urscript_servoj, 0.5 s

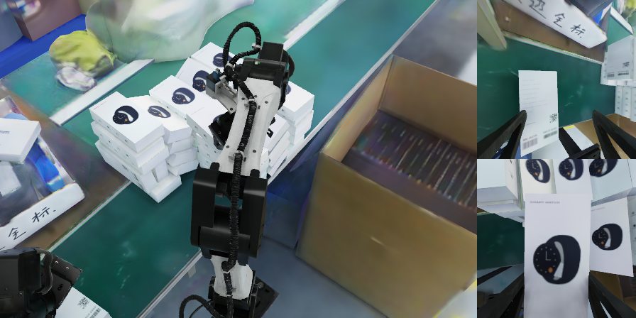R joints -63 85 86 -75 -24 -52, 198 -472 232, 47 -5 -88, -13 -99 -2, 79. L joints -47 82 56 -26 -7 -56, 269 -32 135, 50 -36 -79, 7 -89 45, 94. Camera -203 -6 912, 40 -48 -78, -77 -63 -1
servoj([-1.1049, 1.4842, 1.5011, -1.3046, -0.4150, -0.9093]) # right
rq_move(41) # right
servoj([-0.8265, 1.4347, 0.9718, -0.4601, -0.1227, -0.9858]) # left
rq_move(0) # left

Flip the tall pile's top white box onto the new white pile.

servoj([-1.1276, 1.1376, 1.2502, -1.2277, -0.6902, -0.5108]) # right
rq_move(68) # right
servoj([-0.7335, 1.3485, 0.9261, -0.2312, 0.1616, -1.0146]) # left
rq_move(1) # left
